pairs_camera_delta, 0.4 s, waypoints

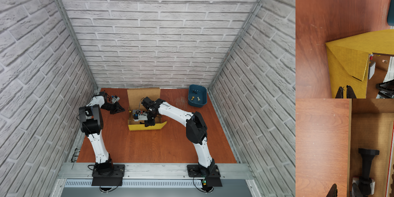R -13 192 878, -35 67 66, -6 -72 69, 21. L -197 95 961, 74 30 61, 66 -48 -57, 4. Camera 901, 1 -63 -78

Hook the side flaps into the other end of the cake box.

R: position x=+14 y=-22 z=-30 rotation rx=+0.7 ry=+1.7 rz=+2.6 grip=+1 | L: position x=+16 y=+11 z=-78 rotation rx=+6.1 ry=+3.2 rz=+18.5 grip=+22
